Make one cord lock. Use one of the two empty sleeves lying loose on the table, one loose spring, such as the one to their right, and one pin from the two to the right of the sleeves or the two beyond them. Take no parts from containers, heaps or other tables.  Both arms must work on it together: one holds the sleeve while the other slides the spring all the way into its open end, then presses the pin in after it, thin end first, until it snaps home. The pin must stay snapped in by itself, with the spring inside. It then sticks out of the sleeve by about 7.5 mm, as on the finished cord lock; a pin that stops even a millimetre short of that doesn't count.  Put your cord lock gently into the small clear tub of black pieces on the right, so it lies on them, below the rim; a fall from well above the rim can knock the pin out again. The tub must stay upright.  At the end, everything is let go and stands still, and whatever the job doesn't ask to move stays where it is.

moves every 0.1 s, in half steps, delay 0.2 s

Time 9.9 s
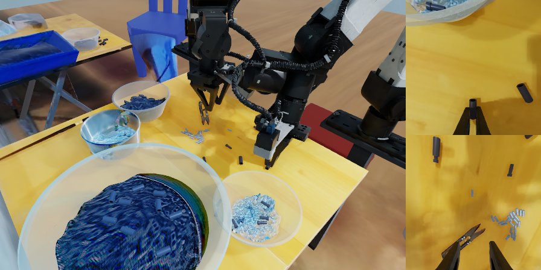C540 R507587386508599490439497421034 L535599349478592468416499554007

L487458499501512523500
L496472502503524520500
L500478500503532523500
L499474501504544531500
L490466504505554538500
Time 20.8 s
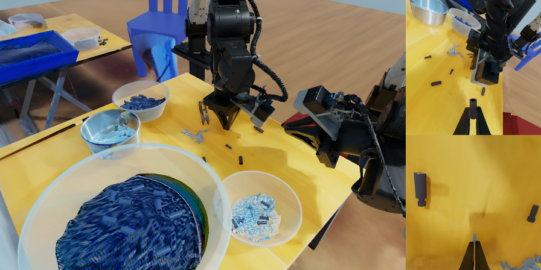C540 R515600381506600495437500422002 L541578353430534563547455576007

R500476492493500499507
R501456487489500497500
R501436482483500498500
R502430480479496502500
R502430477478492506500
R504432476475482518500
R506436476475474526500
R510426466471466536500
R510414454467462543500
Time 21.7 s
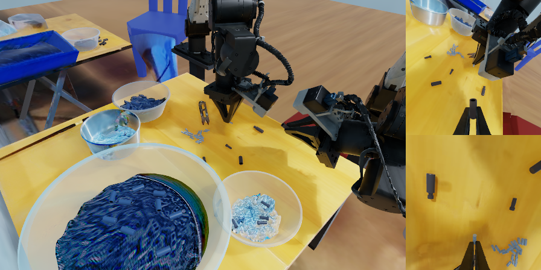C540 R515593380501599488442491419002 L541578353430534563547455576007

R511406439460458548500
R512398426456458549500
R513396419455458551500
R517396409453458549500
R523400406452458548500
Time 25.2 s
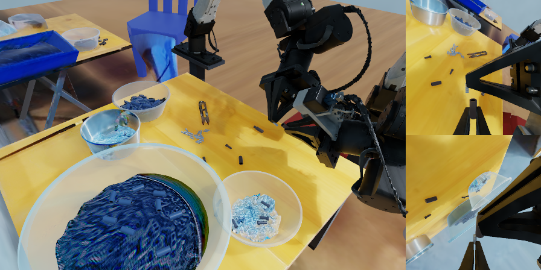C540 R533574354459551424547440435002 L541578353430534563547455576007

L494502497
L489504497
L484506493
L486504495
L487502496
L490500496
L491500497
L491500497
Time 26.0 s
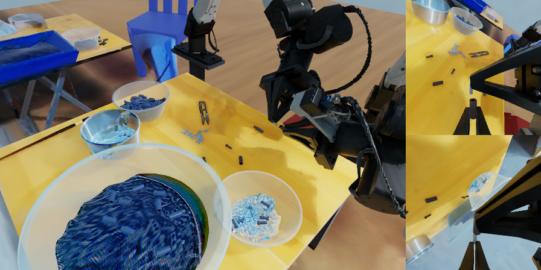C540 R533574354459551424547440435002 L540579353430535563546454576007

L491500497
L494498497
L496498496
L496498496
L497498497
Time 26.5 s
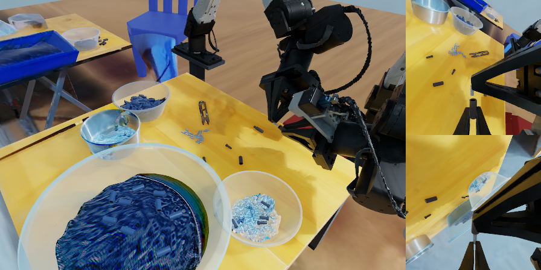C540 R533574354459551424547440435002 L540579353431535563546455576007

hold
hold
hold
hold
hold
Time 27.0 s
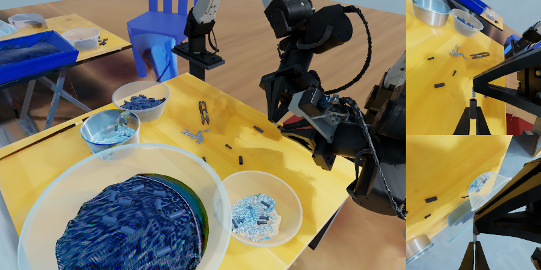C540 R533574354459551424547440435002 L539579353430534563546455576007

hold
L500500503
L499500504
L496498504
L493494504
L494494503
L496496502
L497496500
L499496499
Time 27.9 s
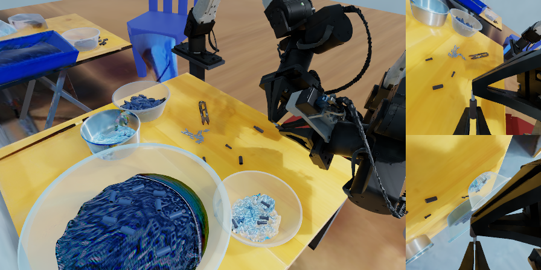C540 R533574354459551424547440435002 L539579353431534564547454576007

L500494500
L500494500
L500496500
hold
hold
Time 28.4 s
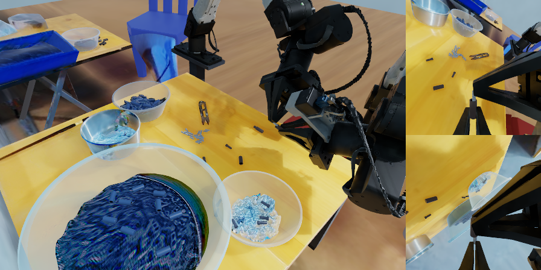C540 R533574354459551424547440435002 L538578353430534563547455576007

hold
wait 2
R503502500 L500500503
R506504500 L497498503
R506504500
R506504500
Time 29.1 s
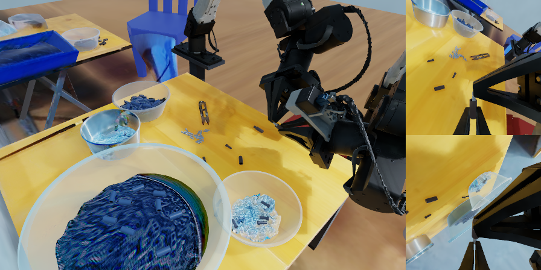C540 R533574354459551424547440435002 L538578353430534563547456577007

R506504500
R504504498
R504504498
R504502498
R504502498
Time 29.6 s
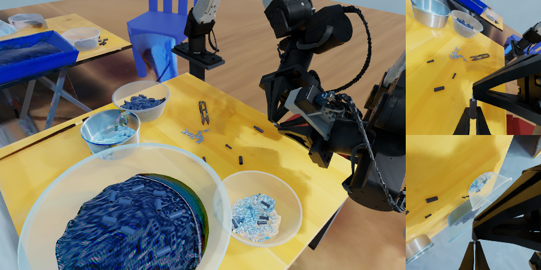C540 R534574354459551424547440435002 L538578353430534563547455576007

R504502498
R503502497
R503502497
R503502497
R503502497
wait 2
R503502497499500499514
R503502497499500499509
hold
R496502496
R493502496
R493502496
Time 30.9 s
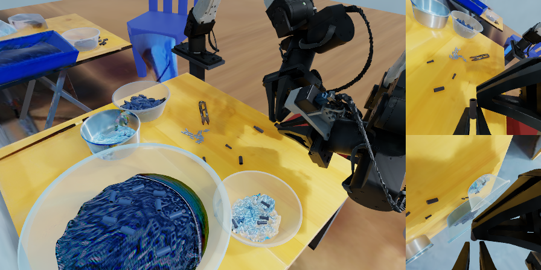C540 R535574354460551424548440436012 L538578353430534563547456576007

R493502496
R493502496
R496502496
R496498499
R493492502
R486484506
R480478509
R468472516503504494500
R458466524505508489500
R450468530509514479500
R449470537513520471500
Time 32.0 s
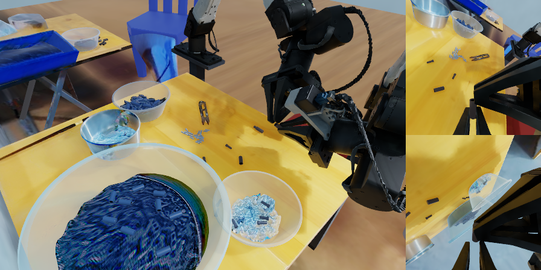C540 R533574354459552425545440434012 L538578353430534563547456576007

R450484538519526463505
R454492537523530456505
R460498534523534450500
R463508536526536447500
R467524540528536447500
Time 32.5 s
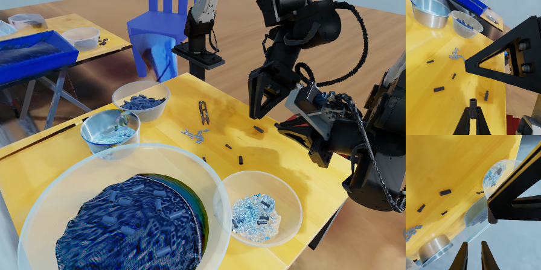C540 R524574356459565436520438424016 L538578353430534563547456576007

R473538543531536447500
R477552544535536448500
R481562543538534448500
R485568541540534447505
R490566543538534445505
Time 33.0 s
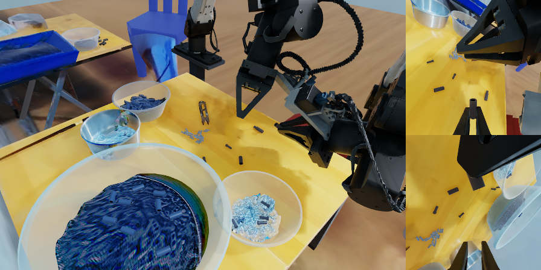C540 R517577358469582452482446418016 L538578353430534563547456576007

R494560541537536444500
R500558541537534444500
R505552538534532447500
R511550538534530450500
R515542536531526455500
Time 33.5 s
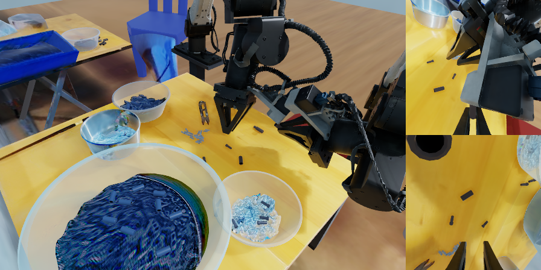C540 R513587359488595470449468420020 L538578353430534563547456576007

R516534535527522460500
R516526535525516465500
R515520534522512471500
R515514531519508477500
R513512529518506481500
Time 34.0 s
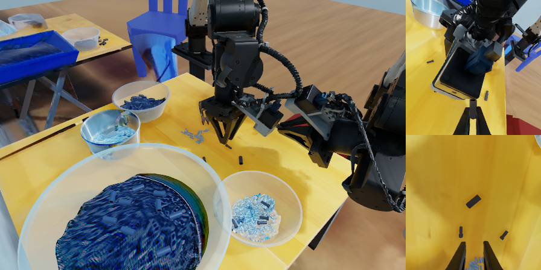C540 R513593360503598479433486427020 L538578353430534563547456576007

R512508528517502485500
R509506528514502488500
R506506528514500491500
R505506530514500491500
R503504525513500493500
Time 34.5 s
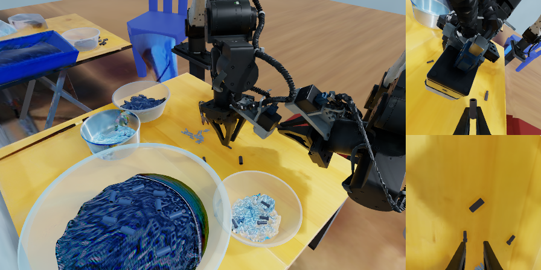C540 R514594360507598481431492428020 L538578353430534563547456576007

R502504521510500496500
R502502513506498497500
R502502507
hold
hold
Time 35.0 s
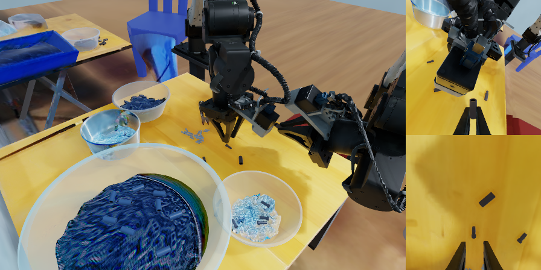C540 R515594364511598487430498428020 L538578353430534563547456576007

hold
R493508502500500503500
R487514505503500503500
R489514503
R487520505
R490526507504498504500
R492530509506498506500
R493528507504498504500
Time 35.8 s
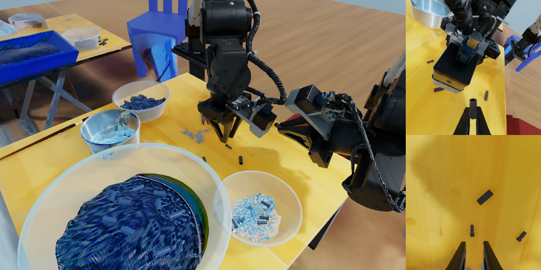C540 R514595364511599487430498429020 L538578353430534563547456576007

R492530509504498504500
R493530507504498504500
R494528506504498504500
R494524503
R493518502
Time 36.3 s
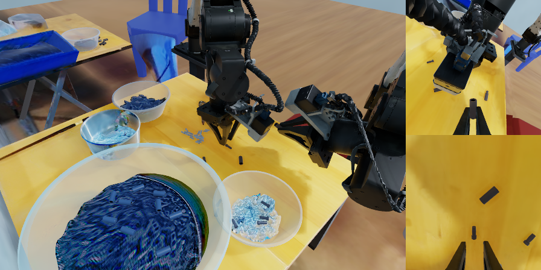C540 R513598365511599490430500429020 L538578353430534563547456576007

R494512500
R494510500
R494510500
R494510500
R494510500
R496510499
R496508499
R497504497
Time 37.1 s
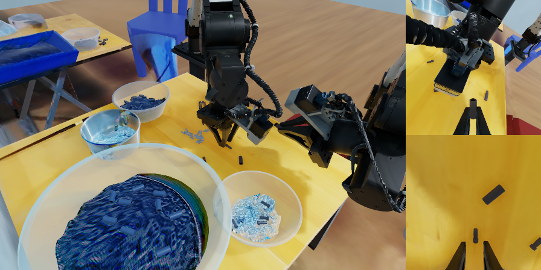C540 R513600366510599492430501429020 L538578353430534563547456576007

R497500497
R497500497
hold
hold
hold
R497500497
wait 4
R498502496499500501495
R498502496499500501495
R501502499500500500490
R504502501501500499492
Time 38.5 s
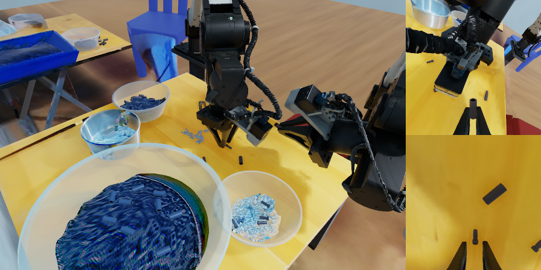C540 R512600365509599491430500428016 L538578353430534563547455576007

R504502501501500499494
R504502501501500499495
R504502501501500499495
R503502500501500499495
R504502501501500499495
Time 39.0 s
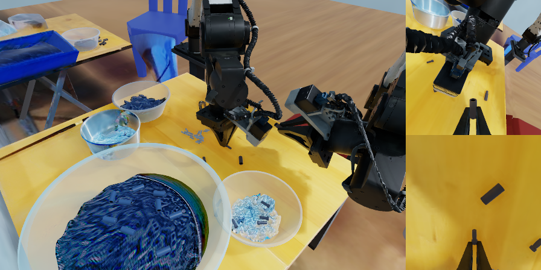C540 R512600365509599491430500428005 L538578353430534563547455576007

R503500500501500499495
R503500500501500499505
R503488497499500499500
R503476494494500500500
R504456487489500497500
R502438483483500498500
R504432484482496502500
R502426486479490508500
R504414484475482518500
R502400483470474526500
R512386481464464535500
R518380481461458541500
R519378477459454543500
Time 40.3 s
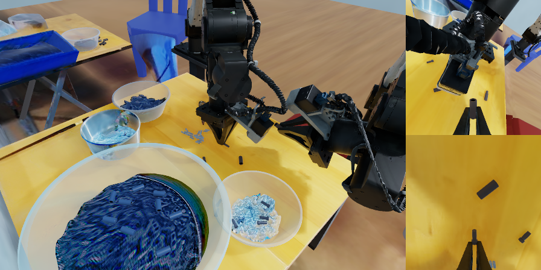C540 R511596365500599486438489422005 L538578353430534563547455576007

R521382473457452545500
R526384470456452546500
R530384465456452546500
R537384464456452546500
R537384464456452546500
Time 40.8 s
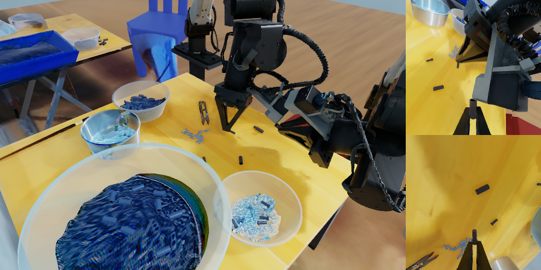C540 R514586363479592468470463412005 L538578353431535563546455576007

R534388464455454548500
R537390461452456548500
R541400462453458544500
R546408463453460541500
R540414466456468532500
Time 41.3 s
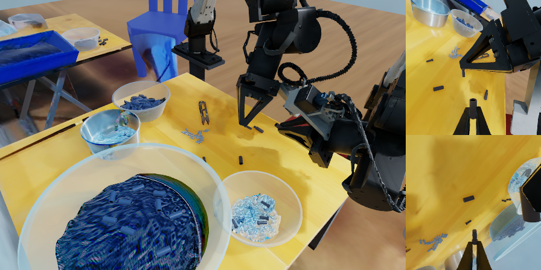C540 R522581359468579447512448415005 L538578353430535563547455576007

R536414468455472527500
R529410470458478518500
R525412474462484514500
R522408477465488508500
R521408481468492502500
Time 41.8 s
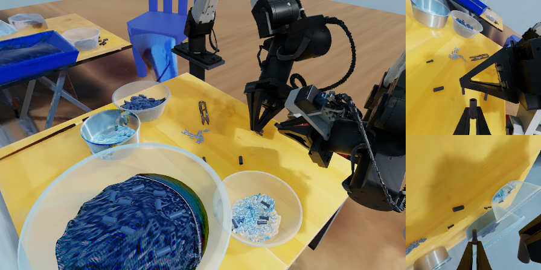C540 R527583357466567434538445426005 L538578353430534563547455576007

R518414487472494498500
R512414490474498495500
R511416491476500494500
R513416493477500495500
R511416494477500495500
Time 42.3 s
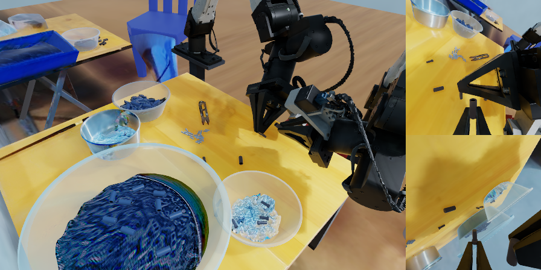C540 R528582355467563429543443430005 L538578353430534563547455576007

R511424494480500495500
R507440496484500493500
R503466497491500497500
R500492500
R499506501
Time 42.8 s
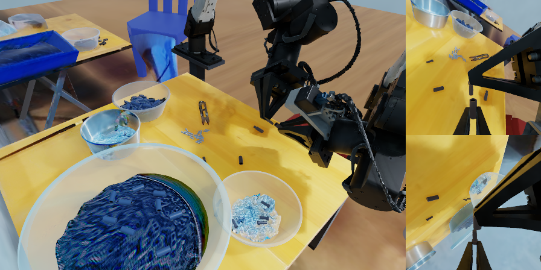C540 R530571354468556423541435436005 L538578353430534563547455576007

R499508501
R499508501
R500508503
R500508500
R500506500
R500504500
R500504500
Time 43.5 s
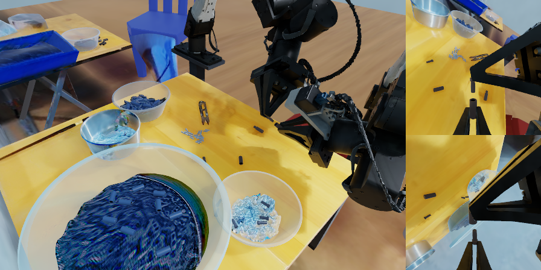C540 R530571354468556423542436436005 L538578353430534563547455576007

R500504500
R500504500
R500504500
R500504500
R500504500
R500504500
R500504500
R500504500 L496496499
L492490500
L492490500
L493490499
L494490497
L494490497
L494490497496500504500
L494490497496500504500
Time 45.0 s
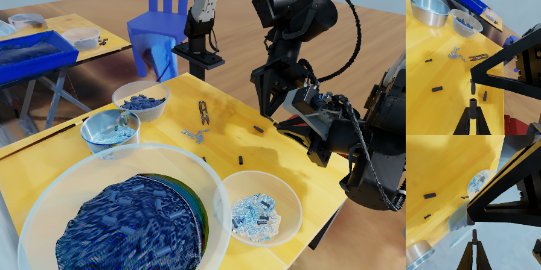C540 R530571354468556423542436436005 L537578354431534563546453576007

L496490496496500504500
L497492497
L497494497
hold
hold
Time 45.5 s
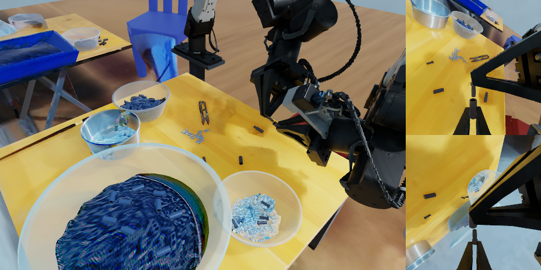C540 R530571354468556423542436436005 L537577353430534563546455576007

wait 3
L499498501
hold
L496496502
L493494502
L494496500
L496498499
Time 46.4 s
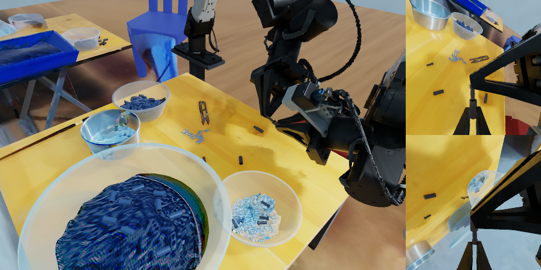C540 R530571354468556423542436436005 L536576354430534563547455576007

hold
hold
hold
R503504500 L497498500
R507508498 L496496499
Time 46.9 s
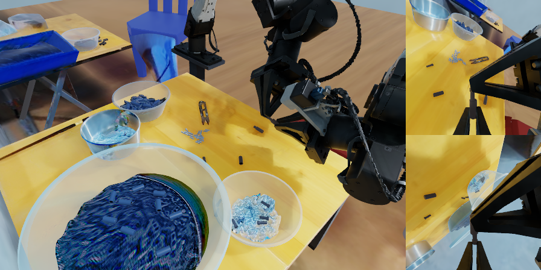C540 R530571354468556423542436436005 L536576354430534563546455576007

R510510498 L496496499
R516512498 L497498500
R520514497
R520512497
R518510498 L500496500
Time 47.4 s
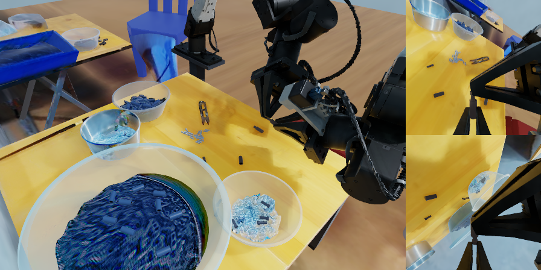C540 R530572354468556423542436436005 L535576353430535563546455577007

R518510498 L500494503
R518508498 L500494503
R518508498 L500494503
R518508498 L500494503
R516508498 L500494503
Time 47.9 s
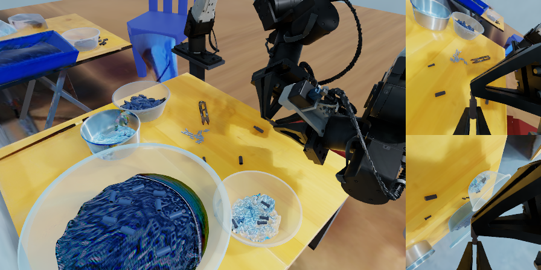C540 R530572354466555424543437436005 L535576353430536562546456577007

R516508498 L500494503
R514508500500498494500 L500494503
R514506500500498494500 L500494503
R513506498500496494500 L500494503
R513506498501496496500 L500494503
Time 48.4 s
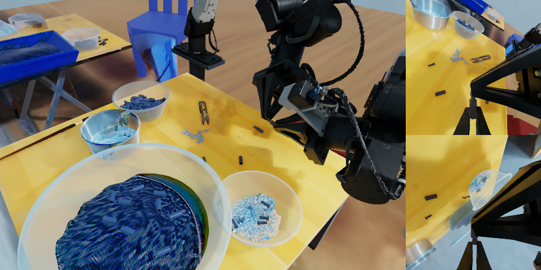C540 R530572354465554424542436435005 L535576353431536562546456577007

R513506498501496496500 L500494503
R513506498501496496500 L500494503
R511504500501496496500 L499494504
R511504500501496496500 L499494504
R511504500501494496500 L499494504
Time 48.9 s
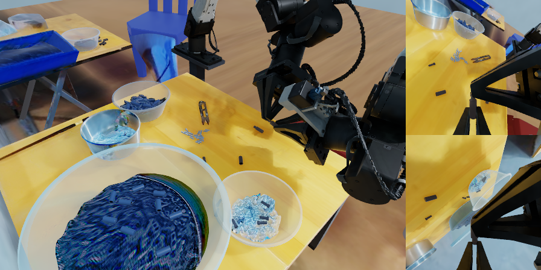C540 R530573354465554424541436435005 L536576353430536562546456577007

R510506501501494496500 L499496504
R506504500
R504504501
R504504501
R504504501
R504504501
R504504501
R504504501
R504504501
R504504501
R504504501
R504504501501498499514
R504504501501498499512
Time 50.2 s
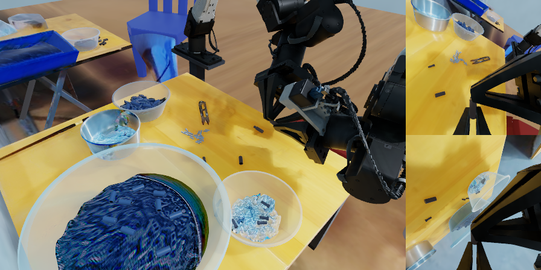C540 R531573353466555424541436435005 L535576353430535562546456577007

R504504501501498499507
hold
hold
hold
R499496504
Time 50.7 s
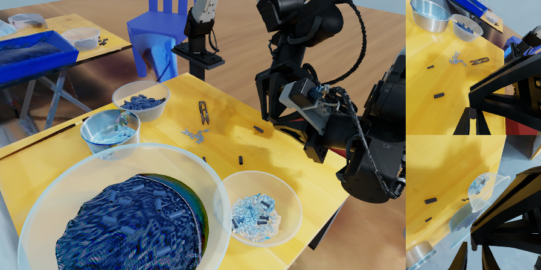C540 R532573353466555424541436435017 L535575354430534563546455576007

R497490509
R492484514
R489476520
R486472523
R482466525
R482466522 L501502493
R482468519 L500504492
R482470516 L500504492
R482470516 L500504492
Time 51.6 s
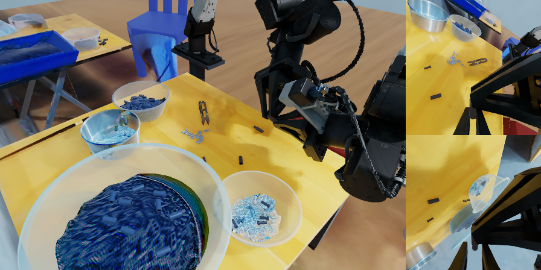C540 R532573355469556424541436436017 L535575355430533564547454575007

R482470516 L500504492
R482470516 L500504492
R482470513 L501504493
R482472508497504506500 L500506494493500499500
R480474503496506507500 L501508496494500497500
R480478501494506506500 L503508494493500496500
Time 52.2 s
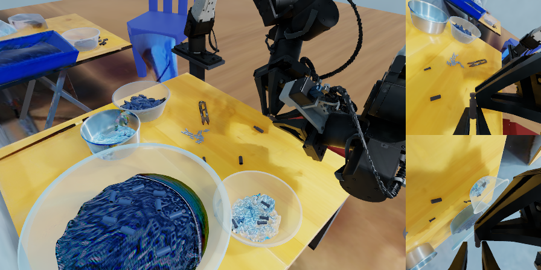C540 R532572357472558424542436435017 L535574355430532564547453575007

R483482498494506506500 L503508494493500496500
R483486498494506506500 L501508496493502496500
R484488496496506504500 L503510497494502497500
R487490496496506504500 L503508497
R493492496 L503508497
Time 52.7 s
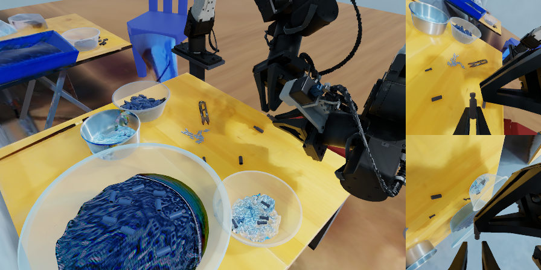C540 R531570357470557424542436435017 L535574354430533563547455576007

R494494494 L501506499
R498496496
R498496496
R501496496
R501498496
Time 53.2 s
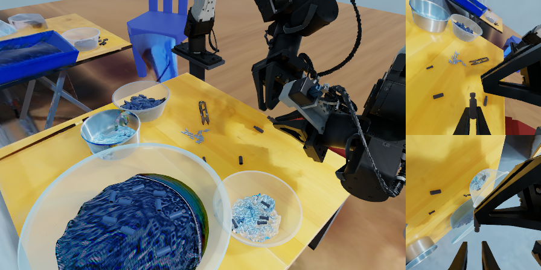C540 R530569357468556424542436435017 L535575354430534563547455576007

R503498497
R503498497
R503498497
R503498497
R503498497
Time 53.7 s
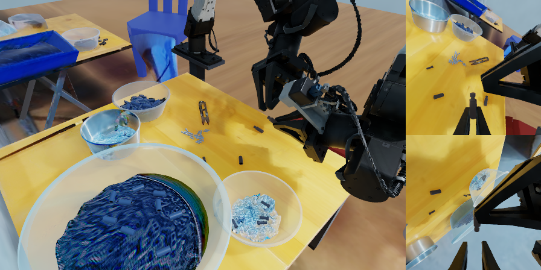C540 R530569357468556424542436435017 L535575354430534563547456576007

R503498497
R503498497
R490486504499504499500
R476476513499508499500
R453456532500516500500
R431442550501524501500
R399438575503536503500 L485496510497498497500
R379448595507542504500 L469492518493496493500
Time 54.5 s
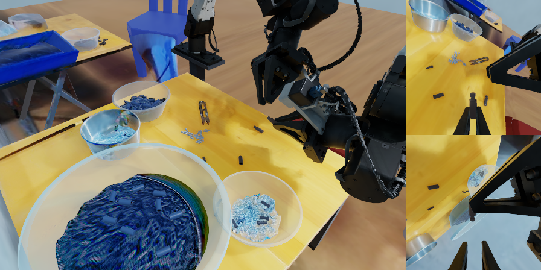C540 R527562359466554423539434436017 L535575354430534563547456576007

R369468615511546505500 L443486537486494489500
R367484625516546507500 L424482551481492485500
R369496632516548507500 L394486559475486479500
R371500636516548507500 L370488556473478477500
R373506642514548508500 L356492553468470475500
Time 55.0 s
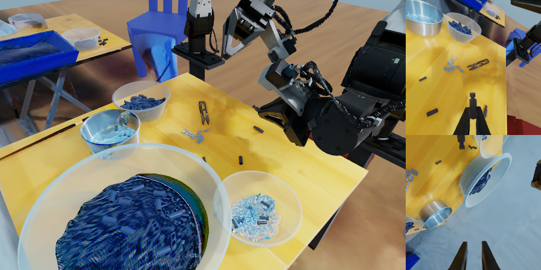C540 R506547376448553433522432430017 L525572364435544562549462578007

R376508645514548508500 L344484542464464480500
R379512647516548509500 L334484535461462485500
R381514649516548509500 L337492538460462484500
R384520652516548509500 L344502542460464484500
R387522654516546509500 L351508546459466483500
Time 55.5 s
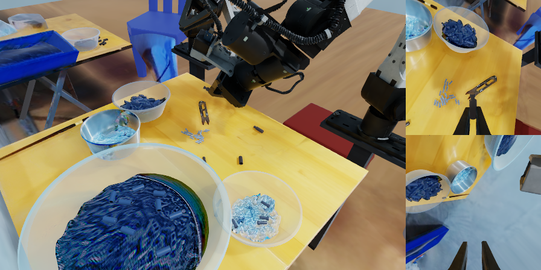C540 R484543399432554451501433425017 L498572381442566548540472587007

R392526654517546508500 L372518541460468481500
R396526653516544507500 L391524537461470480500
R406528642516542507500 L416528525466474481500
R414530634519538507500 L431526520470476482500
R431530614519530507500 L454524511476480485500
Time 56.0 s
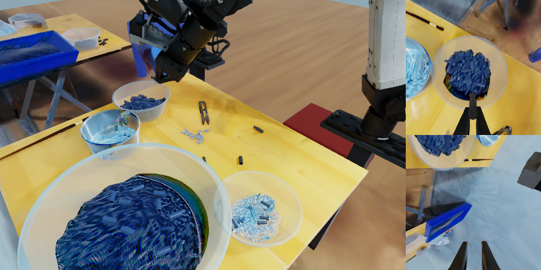C540 R463543426420553473480433429017 L470574394446580526530489595007

R443532598520524505500 L465520508478482488500
R459530575521516504500 L480516503484484491500
R470526555517510502500 L484512502487488493500
R480524533516506501500 L493508499490490496500
R486524523513504501500 L496504499492490500500
